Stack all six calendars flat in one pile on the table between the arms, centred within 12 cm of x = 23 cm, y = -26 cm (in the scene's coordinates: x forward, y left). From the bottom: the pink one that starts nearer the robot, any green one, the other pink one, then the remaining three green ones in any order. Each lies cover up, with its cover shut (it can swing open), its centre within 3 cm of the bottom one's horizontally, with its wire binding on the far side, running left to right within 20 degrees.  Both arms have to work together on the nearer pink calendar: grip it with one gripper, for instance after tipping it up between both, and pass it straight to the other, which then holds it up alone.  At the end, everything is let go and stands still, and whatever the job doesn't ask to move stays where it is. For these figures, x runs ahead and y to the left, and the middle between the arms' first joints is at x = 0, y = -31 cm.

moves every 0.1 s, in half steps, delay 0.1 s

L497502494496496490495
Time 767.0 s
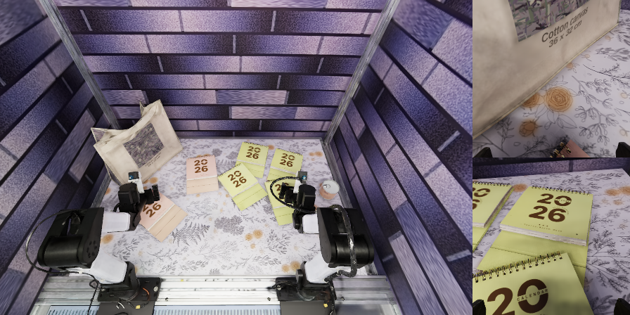C549 R572701385503543590600504495095 L405705380484549586597491524095

L494502487492494483495
L484504471484486458480
L477500459476478438482
L475500452470474419472
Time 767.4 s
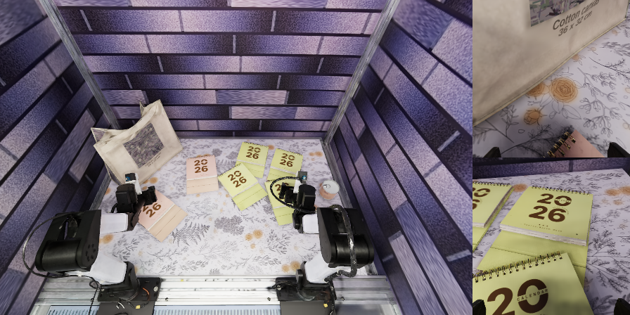C549 R572701385503543590600504495095 L403706377484555582594482530078

L483508445465472408481
L492518437460474399472
L499522431457476396481
L507516437462478402478
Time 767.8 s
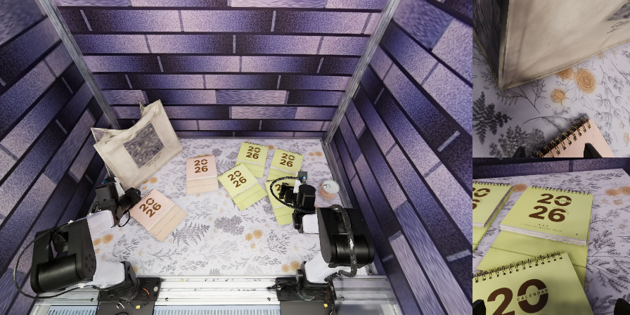C549 R572701385503543590600504495095 L395705370496570572573453550041

L513510443468482411487
L523512454474490429489
L526508466480494445495
L525500480488500465500
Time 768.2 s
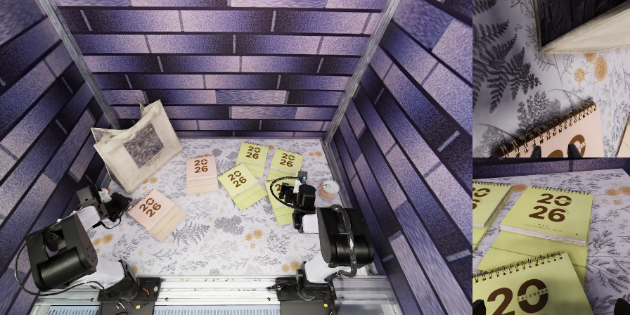C549 R572701385503543590600504495095 L393706363515577562544439565020

L519494491493500477500
L513492496497502484500
L510492499498500489500
L506492500498500491500
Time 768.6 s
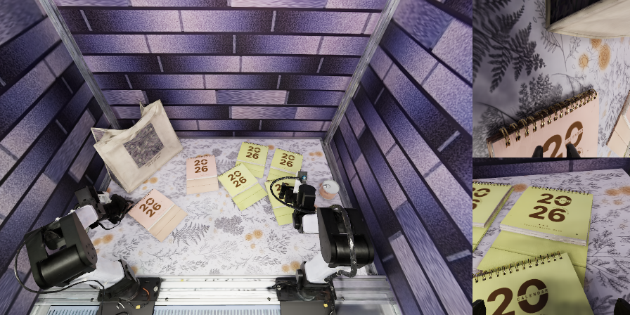C549 R572701385503543590600504495095 L395707361522577559538437568019

L504492502499500493500
L504494502
hold
hold
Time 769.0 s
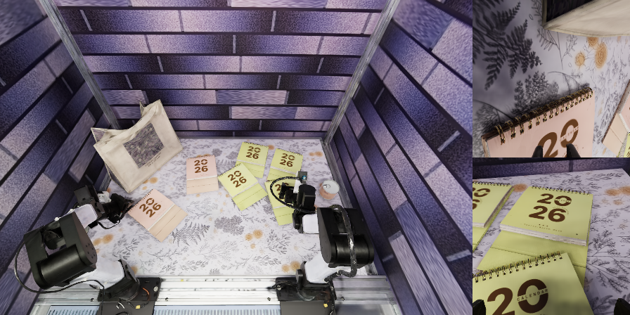C549 R572701385503543590600504495095 L395706361524577559537436568019

hold
hold
hold
L492502512
L488504522
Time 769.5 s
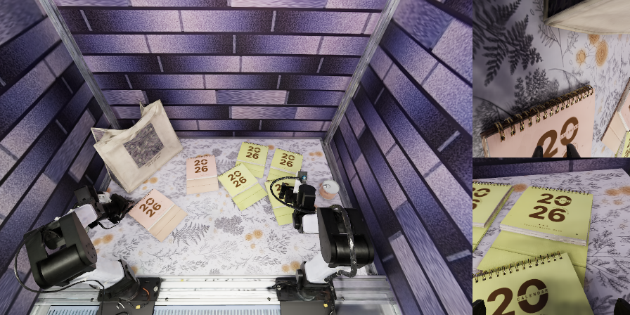C549 R572701385503543590600504495095 L396706361525577558536436568019

L476508548
L470510568
L473520565
L481528550504502504500
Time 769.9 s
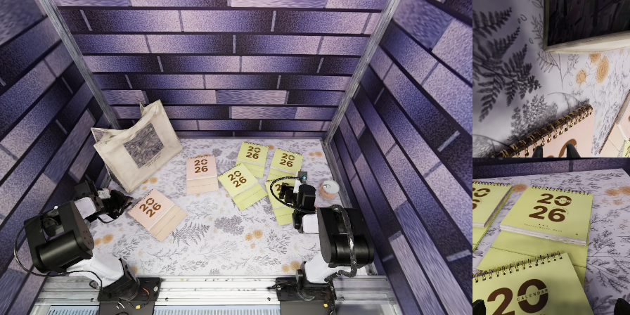C549 R572701385503544590600504495095 L392708368526578558534437570019

L494534527504502504500
L499534514504502504500
L510526505505500506500
L519524494504502504500
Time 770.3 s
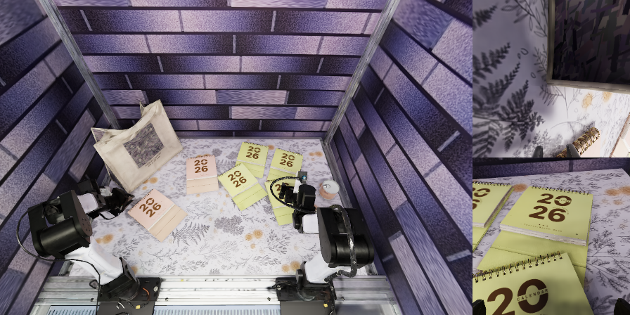C549 R572701385503544590600504495095 L390713372526577558534436569019

L532526479
L535522476
L538516476502510509500
L542516472501518510500
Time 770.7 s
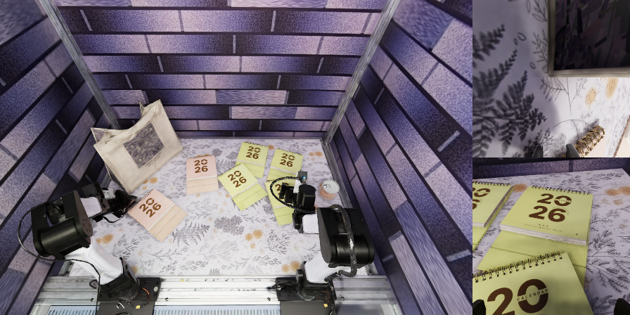C549 R572701385503544590600504495095 L393715371526575561536434566019

L546516467502526514500
L554516462502532514500
L556516457506546519505
L554516459509558519505
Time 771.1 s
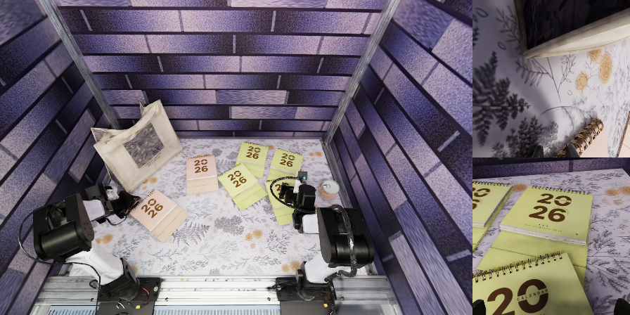C549 R572701385503544590600504495095 L397714370527573562547433558019

L547518457513566520505
L548518454516568521500
L542518457520570519500
L535514461525570518500
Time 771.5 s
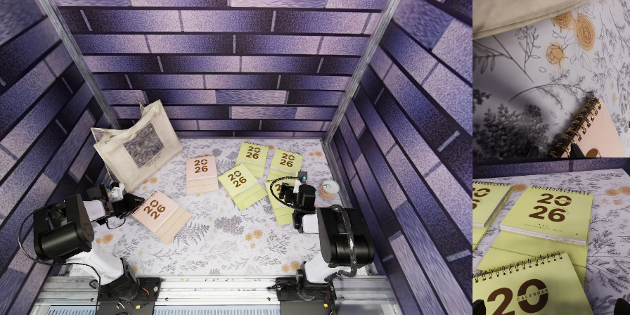C549 R572701385503544590600504495095 L401714368536571560568435534025

L532512463527570518505
L532510463529570520505
L532510460529570520505
L530510462529570520500
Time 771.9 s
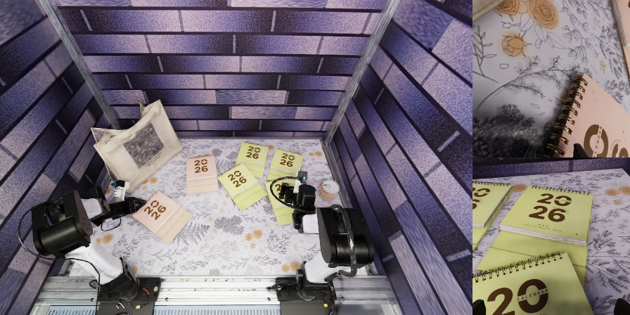C549 R572701385503544590600504495095 L402715366548566558580440500030

L530510462529566517500
L530510462529564517500
L529508463522552512500
L527508465515542508500
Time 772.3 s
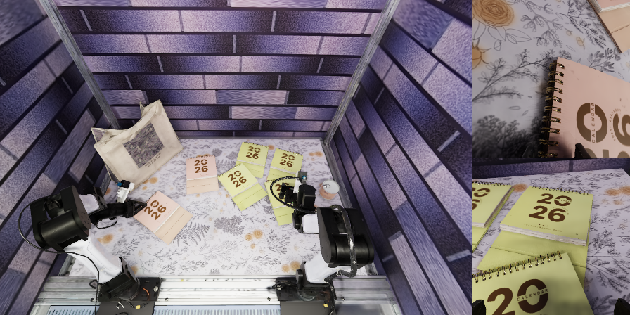C549 R572701385503544590600504495095 L402715364558563552581452467032

L524506470507526502500
L523506474501516499500
L520506477497510494500
L518506478495508494500
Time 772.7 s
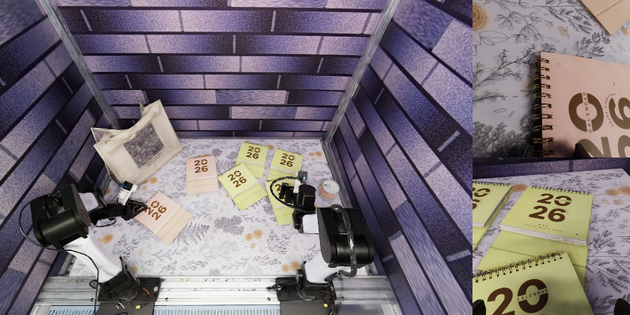C549 R572701385503544590600504495095 L403715363561562549579458454032

L518504481495506494500
L518504481495504494500
L515506484495502494500
L512506486496502496500
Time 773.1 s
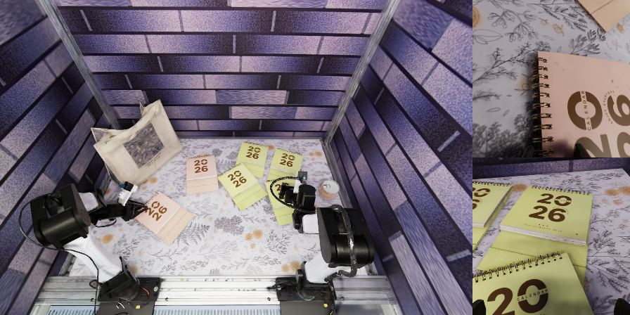C549 R572701385503544590600504495095 L404715362563562548577458453032

L511506488496502496500
L508504490
L506506492
L503506494
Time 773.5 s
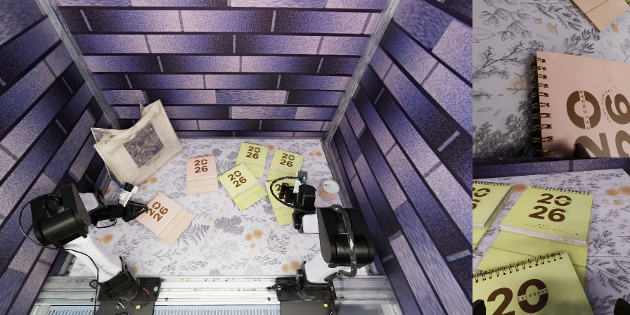C549 R572701385503544590600504495095 L405715361564561547576456452032

L502506496
L497506497
L497506497
L497506497
L499506499
L499504499
L497504497
L497504497
L497504497
L499504499
L509504495497494503500
L518504490499490501500
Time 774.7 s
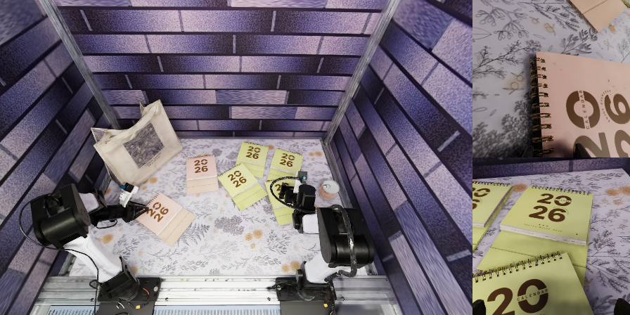C549 R572701385503544590600504495095 L405715361565560547576455452032

L523502487499488501500
L526502490496488501500
L506500495496492504500
L487498495497494503500
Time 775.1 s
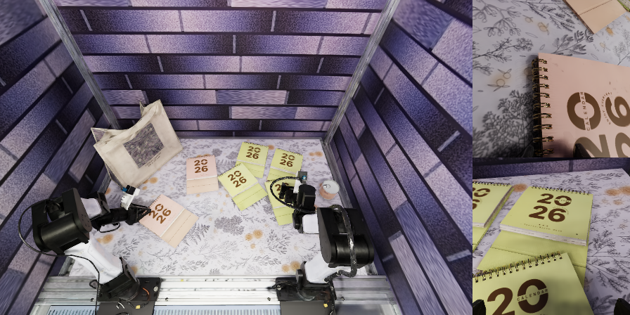C549 R572701385503544590600504495095 L409715359563559550578455456032

L485502487
L491504476
L500506476
L510506478
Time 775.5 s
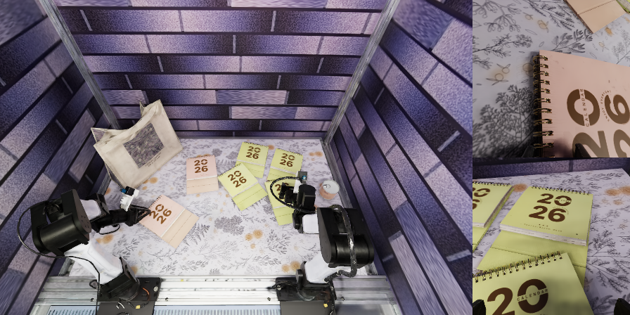C549 R572701385503544590600504495095 L408715357563559551578454457032

L511512482494500503494
L509516483490500498494
L509516486488500492491
L511516485485500489494
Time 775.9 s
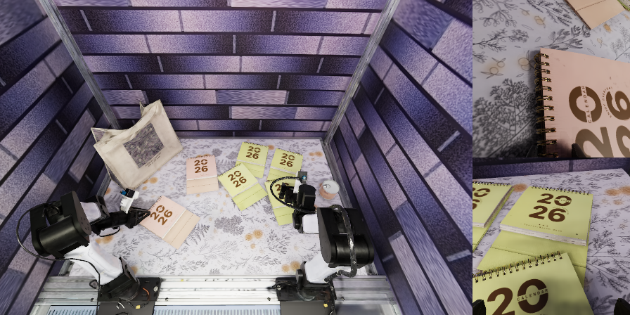C549 R572701385503544590600504495095 L409716356562558552578455457025

L511514485484500488492
L509514483482502489494
L509514483485502492490
L509514483486502496492
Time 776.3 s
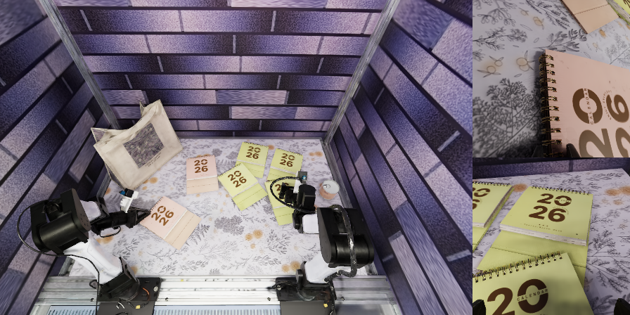C549 R572701385503544590600504495095 L410716356566556550575447460018

L508514482490504501484
L505514485493504504485
L505514487493504504486
L505514487493504504486
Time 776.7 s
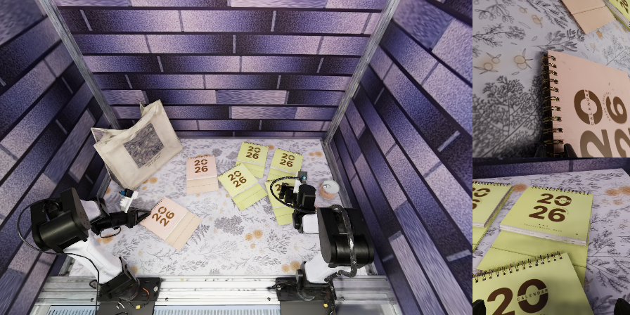C549 R572701385503544590600504495095 L410716355567555550574445461015

L505514487493504504486
L504514486493504504490
L505514487493504504490
L505500487493504504490
L505486487493504504490
L505458487493504504490
L503432489494504505490
L500426497
L499422511508502500490
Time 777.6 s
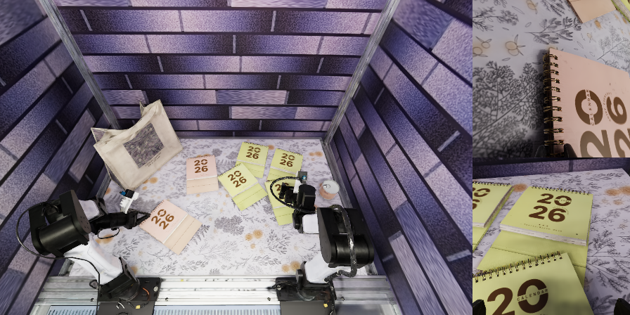C549 R572701385503544590600504495095 L410714352566561544575444465015

L501436518513502496490
L503446521516500494490
L502452526517500495490
L499452528521500497490
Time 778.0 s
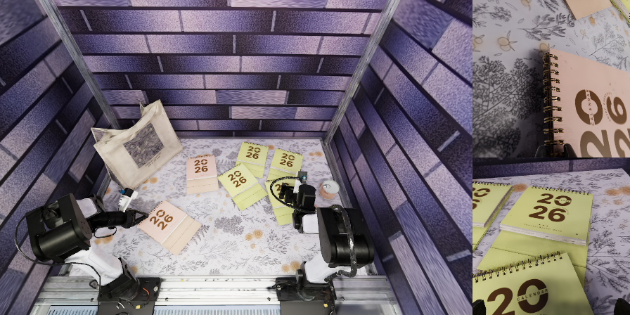C549 R572701385503544590600504495095 L411711350566563541575443467015

L500452530521500497490
L498452531521500497490
L499456528520500495490
L502466523516500494490
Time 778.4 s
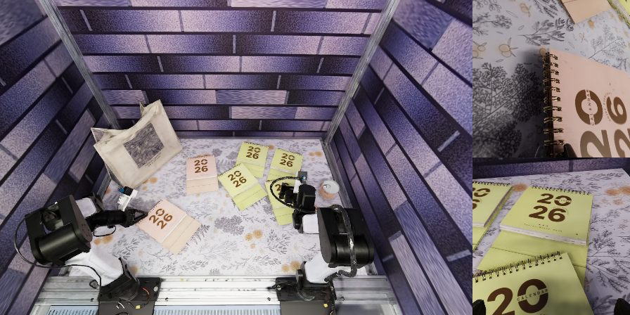C549 R572701385503544590600504495095 L410708351565563543576446465015

L506478513510500491490
L507486507506500492490
L505490506505500493490
L503494503
